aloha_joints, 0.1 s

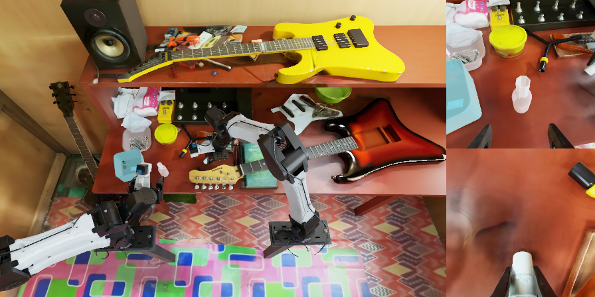R joints 38 121 86 -46 -27 -66, 290 12 26, -16 44 -88, 96 28 -4, 21. L joints -63 27 12 -29 -43 -33, 186 203 95, 85 -16 -51, -18 -98 0, 56. Camera -148 -45 931, 47 0 -88, -3 -100 -1
[-1.092, 0.465, 0.209, -0.504, -0.747, -0.576, 0.59, 0.655, 2.116, 1.494, -0.795, -0.464, -1.152, 0.23]

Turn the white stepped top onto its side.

[-1.092, 0.465, 0.209, -0.504, -0.747, -0.576, 0.59, 0.600, 2.107, 1.398, -0.624, -0.694, -1.225, 0.19]
